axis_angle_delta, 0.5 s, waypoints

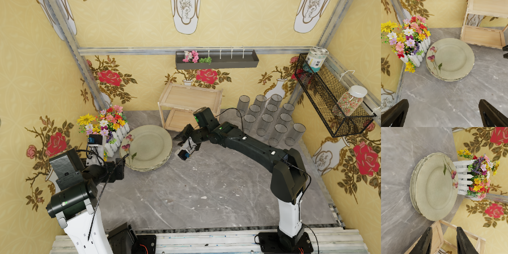R 359 115 206, 19 79 -59, 29 52 80, 32. L 203 336 320, 79 -3 -61, -4 -100 1, 90. Camera -125 61 887, 64 0 -77, -2 -100 -1

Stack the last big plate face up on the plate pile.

right position: -1.5 -1.9 -0.4; rotation: -0.75 0.67 -0.01 5.9; gripper: 3.2
left rotation: -0.72 0.34 -0.60 0.1; gripper: 9.0
